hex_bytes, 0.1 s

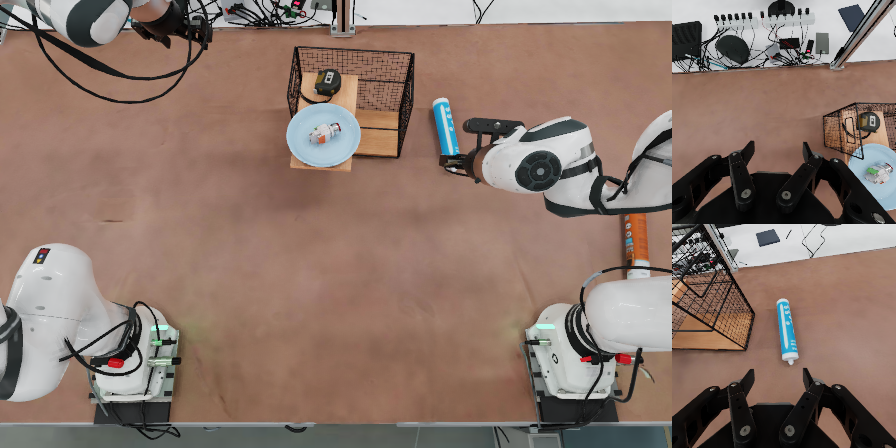R 302 893 498, -7 84 54, 100 9 -2, 78. L -334 683 671, 3 94 34, 100 0 -8, 80. Camera 1038, -1 94 35, 100 1 0

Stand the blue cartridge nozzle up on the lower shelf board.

7E68548747F48337BF1F480080080080080080019C
